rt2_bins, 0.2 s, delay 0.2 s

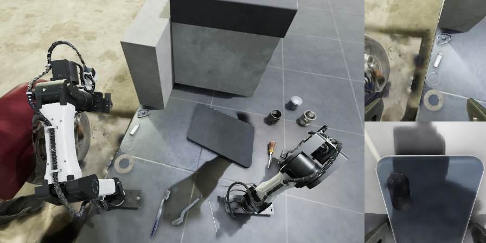R 175 -498 15, 0 0 -100, -50 -87 0, 93. L 272 327 327, 50 1 -86, 0 -100 0, 94. Camera -144 -11 906, 52 3 -85, 5 -100 -1

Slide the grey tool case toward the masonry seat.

0 128 128 139 128 128 128 0 128 128 128 128 128 128 0
